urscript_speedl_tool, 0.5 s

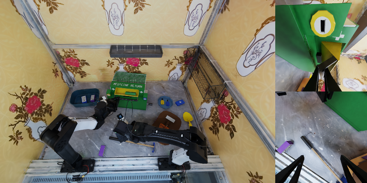R -69 744 300, -27 84 47, 82 -6 57, 91. L -142 724 534, 46 15 87, 5 -99 14, 13. Camera 895, 1 77 64, 100 -1 0

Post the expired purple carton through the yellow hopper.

speedl(in_tool([-0.011, -0.214, 0.086, 0.55, -0.09, -0.79]), a=5) # right
rq_move(23) # right
speedl(in_tool([0.008, 0.034, 0.023, -0.01, 0.00, -0.01]), a=5) # left
rq_move(230) # left
